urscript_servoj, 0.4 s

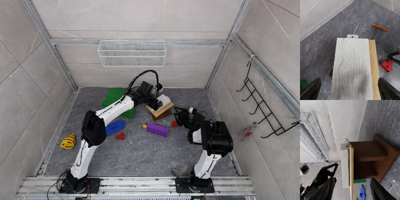R joints -5 103 27 68 -38 84, 411 -241 117, 84 54 -12, -10 -8 -99, 57. L joints -40 131 121 -36 6 6, 462 -108 166, 47 -54 -70, -75 -66 0, 91. Camera -138 -54 877, 65 -1 -76, -1 -100 1
servoj([-0.0883, 1.7983, 0.4629, 1.1782, -0.6610, 1.4680]) # right
rq_move(98) # right
servoj([-0.7012, 2.2846, 2.1113, -0.6221, 0.0990, 0.1076]) # left
rq_move(3) # left

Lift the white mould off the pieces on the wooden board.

servoj([-0.1479, 1.7751, 0.4572, 1.1352, -0.7583, 1.4421]) # right
servoj([-0.7035, 2.3061, 2.1149, -0.6269, 0.1019, 0.1168]) # left
rq_move(1) # left
